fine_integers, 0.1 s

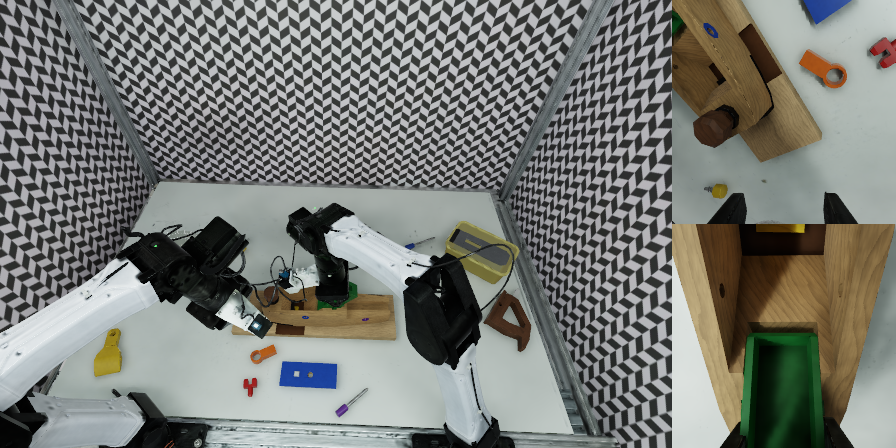R 286 -42 101, 0 -9 -100, 100 2 -1, 39. L 208 151 176, 21 -16 -97, -82 52 -26, 45. Camera -110 -51 817, 65 2 -76, 4 -100 1
28589,-4151,10105,21517,22013,-1046,3876,20781,15138,17612,-14472,26411,-3665,4469

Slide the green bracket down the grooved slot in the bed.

28685,-3503,9765,21603,22061,-878,0,20781,15131,17618,-14474,26415,-3674,4456
